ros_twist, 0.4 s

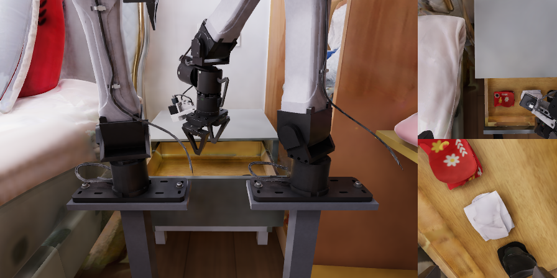R 216 32 344, 10 9 -99, 87 -49 4, 76. L 270 201 638, 47 -1 -88, -3 -100 0, 92. Camera -409 -1 594, 93 4 -35, 3 -100 -3

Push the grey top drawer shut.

right_twist: {linear: {x: -0.094, y: -0.032, z: 0.042}, angular: {x: 0.09, y: -0.08, z: -0.71}}
right_gripper: {position: 0.064}
left_twist: {linear: {x: 0.000, y: 0.000, z: 0.000}, angular: {x: 0.00, y: 0.00, z: 0.00}}
left_gripper: {position: 0.092}
